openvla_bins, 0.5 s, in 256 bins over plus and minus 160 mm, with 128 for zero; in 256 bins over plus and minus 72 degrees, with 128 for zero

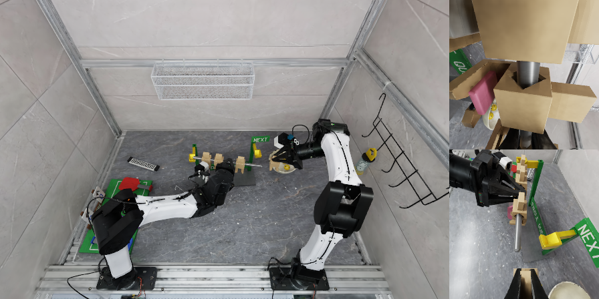R 192 32 794, -81 24 54, 12 -84 53, 9. L 19 52 839, 25 -60 76, 5 -78 -62, 12. Camera 890, 0 -64 -77

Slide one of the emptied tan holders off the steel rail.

108 191 125 121 121 125 0 128 128 128 127 128 128 0
